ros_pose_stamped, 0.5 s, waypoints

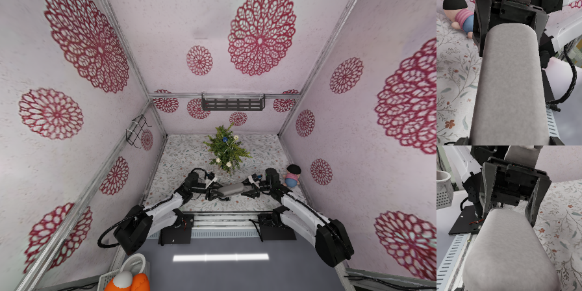R 130 -86 181, -8 98 -16, 99 6 -16, 56. L 124 39 172, -7 -98 -17, -92 0 39, 55. Camera -132 61 892, 64 -1 -77, -1 -100 1
right_pose: {position: {x: 0.1303, y: -0.0861, z: 0.1812}, orientation: {x: -0.559, y: -0.517, z: -0.398, w: 0.511}}
right_gripper: {position: 0.0557}
left_pose: {position: {x: 0.1240, y: 0.0387, z: 0.1717}, orientation: {x: 0.624, y: -0.444, z: 0.334, w: 0.550}}
left_gripper: {position: 0.0545}

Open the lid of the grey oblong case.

right_pose: {position: {x: 0.0976, y: -0.0898, z: 0.1890}, orientation: {x: -0.407, y: -0.614, z: -0.481, w: 0.475}}
right_gripper: {position: 0.0457}
left_pose: {position: {x: 0.0932, y: 0.0397, z: 0.2039}, orientation: {x: 0.665, y: -0.346, z: 0.171, w: 0.640}}
left_gripper: {position: 0.0435}
